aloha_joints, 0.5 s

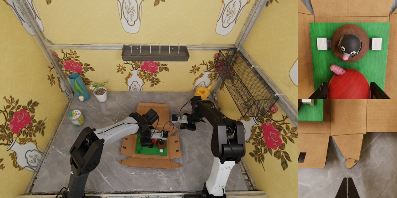R joints 0 114 86 -59 -22 -86, 382 -243 63, 3 37 -93, 100 -6 1, 0. L joints -46 120 95 -52 12 47, 291 -47 65, 0 -31 -95, -100 8 -2, 57. Camera -68 -16 845, 66 -2 -75, -2 -100 1
[-0.808, 2.101, 1.666, -0.908, 0.216, 0.829, 0.64, -0.008, 1.995, 1.495, -1.035, -0.388, -1.505, 0.00]

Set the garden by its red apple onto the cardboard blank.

[-0.810, 2.116, 1.604, -0.843, 0.216, 0.829, 0.46, -0.008, 1.995, 1.495, -1.035, -0.388, -1.505, 0.00]
